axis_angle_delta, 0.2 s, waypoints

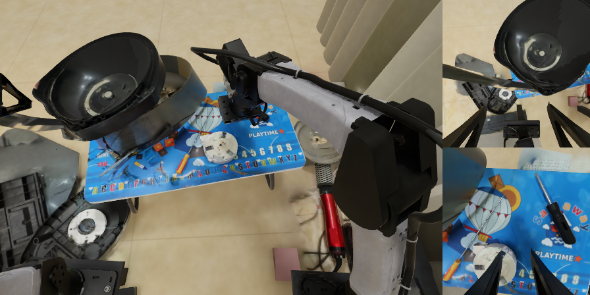R 435 -45 71, 30 15 -94, 31 -95 -5, 41. L 277 354 304, 48 -1 -88, 1 -100 1, 92. Camera 60 -29 587, 47 2 -88, 4 -100 0

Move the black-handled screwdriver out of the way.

right position: 2.0 -1.5 2.0; rotation: 0.01 -0.20 0.98 12.4; gripper: 4.2
left position: 0.0 0.0 0.0
